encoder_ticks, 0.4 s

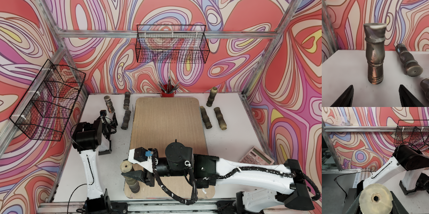R joints 77 83 70 2 -10 -2, 78 165 352, 5 98 -17, 100 -5 0, 37. L joints 8 135 48 83 5 0, 516 368 53, 99 7 -8, 7 -100 0, 65. Camera -112 61 894, 63 -2 -78, -2 -100 1
2924,2990,2848,2076,1932,2021,37,2144,3586,2597,2994,2105,2051,65

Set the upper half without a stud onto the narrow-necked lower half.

3045,2993,2846,2065,2269,2106,34,2144,3586,2597,2994,2105,2051,66
